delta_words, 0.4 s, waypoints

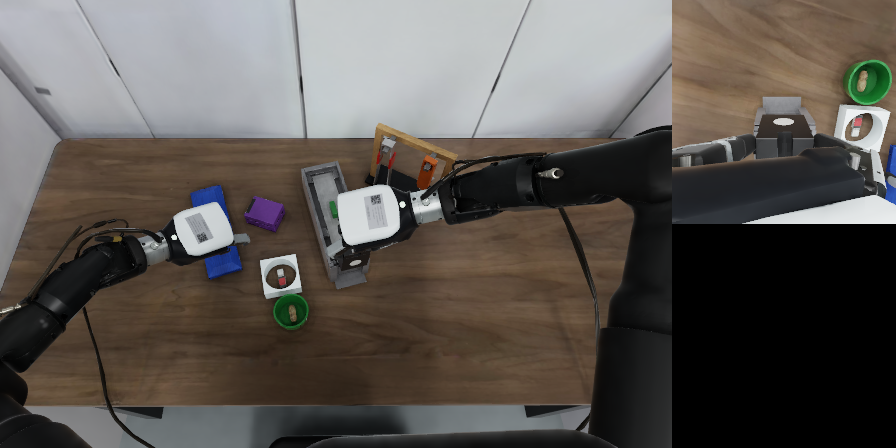R 39 684 316, -5 99 -9, -96 -8 -28, 49, tips -49 123 171, -45 189 168, -39 123 101, -55 122 97, -76 121 92. L -227 787 363, -6 99 16, 95 0 32, 85, tips 33 103 180, 32 208 174, 27 120 107, 46 120 106, 66 124 106. Camera 828, 0 88 47, 100 0 0

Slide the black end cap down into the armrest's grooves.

R down 3 near 4 tipnear 1 cw 1 tipleft 1 close 49t500500500i500500500l500500500 L right 0 open 7t500501500i500500500m500500500
